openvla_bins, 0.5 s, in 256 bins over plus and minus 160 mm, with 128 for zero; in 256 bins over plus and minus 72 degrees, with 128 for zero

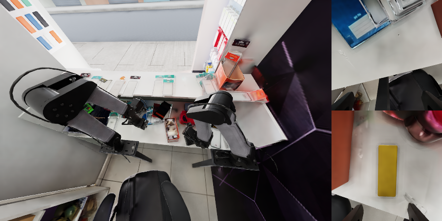R 185 212 714, -5 21 98, 97 -23 10, 59. L -184 106 685, 10 45 89, 93 27 -25, 88. Camera 803, -5 -54 -84

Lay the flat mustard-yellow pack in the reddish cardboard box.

129 128 127 127 128 127 166 67 117 129 127 106 96 243
